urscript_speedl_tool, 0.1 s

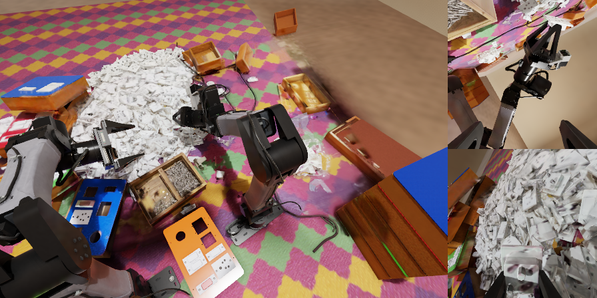R -164 565 532, -79 44 43, 60 66 45, 33. L -247 463 346, 80 30 52, -36 -47 81, 82. Camera 707, 0 82 57, 100 0 0

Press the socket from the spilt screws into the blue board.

speedl(in_tool([-0.043, -0.121, -0.010, 0.64, -0.10, 0.22]), a=5) # right
rq_move(207) # right
speedl(in_tool([0.000, 0.000, 0.000, 0.00, 0.00, 0.00]), a=5) # left
rq_move(29) # left
